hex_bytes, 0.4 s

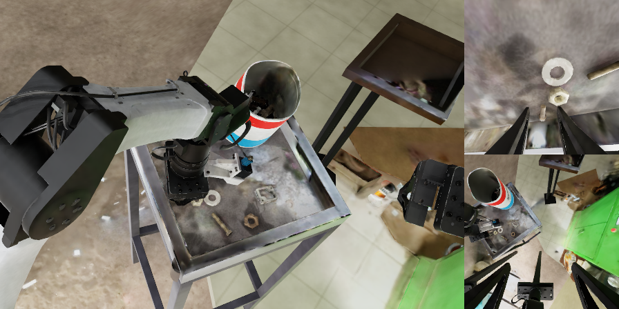R 322 385 204, 10 87 48, 97 2 -23, 95. L 28 681 349, -5 100 -1, 16 0 -99, 43. Camera 694, 15 83 54, 98 -18 0

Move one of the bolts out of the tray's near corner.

8008008008008008000007F47F07F580280E801FFF
